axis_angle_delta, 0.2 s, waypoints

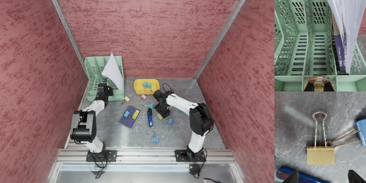R 289 -131 59, -3 -3 -100, -84 -55 4, 73. L 481 308 156, 89 6 -46, 7 -100 -1, 15. Camera -118 71 886, 61 -1 -79, 0 -100 1

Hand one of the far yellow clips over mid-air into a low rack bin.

right position: 0.3 -0.1 0.1; rotation: -0.53 -0.83 -0.16 1.3; gripper: 7.3
left gripper: 0.0
